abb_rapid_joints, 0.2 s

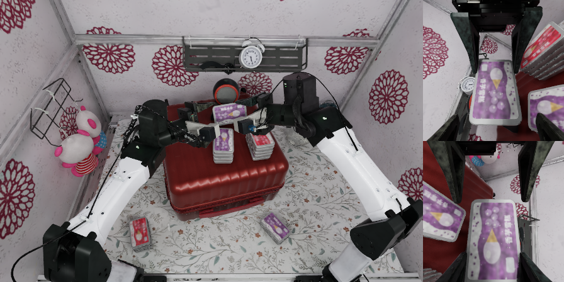R joints 26 99 111 -41 -27 -85, 387 -19 392, 50 76 -42, 47 17 87, 60. L joints -19 82 74 -1 38 65, 372 63 384, 53 -84 -11, -47 -18 -86, 86. Camera -121 77 879, 64 -2 -77, -1 -100 1
T_ROB_R: MoveAbsJ [26.5,98.5,111.0,-40.9,-27.4,-85.3], vmax, fine, tool0;
T_ROB_R: g_MoveTo 59.6;
T_ROB_L: MoveAbsJ [-19.2,82.4,74.1,-0.6,37.9,65.1], vmax, fine, tool0;
T_ROB_L: g_MoveTo 85.8;

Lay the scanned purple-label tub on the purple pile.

T_ROB_R: MoveAbsJ [22.2,86.0,100.0,-44.5,-29.2,-76.6], vmax, fine, tool0;
T_ROB_R: g_MoveTo 48.5;
T_ROB_L: MoveAbsJ [-20.1,73.9,68.3,-3.3,26.4,52.4], vmax, fine, tool0;
T_ROB_L: g_MoveTo 87.8;
